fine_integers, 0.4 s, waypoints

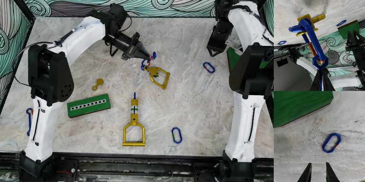R 479 -329 77, 1 -12 -99, -90 44 -6, 24. L 397 -42 143, -29 -86 -43, 84 -44 32, 6. Camera -2 -18 698, 42 3 -91, 2 -100 -2
47883,-32882,7703,16272,-26141,1630,2389,39739,-4199,14283,19463,9190,-9487,576

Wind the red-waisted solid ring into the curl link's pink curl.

46101,-32947,6921,15893,-25363,1222,2398,39555,-3926,13467,19447,9569,-9903,0
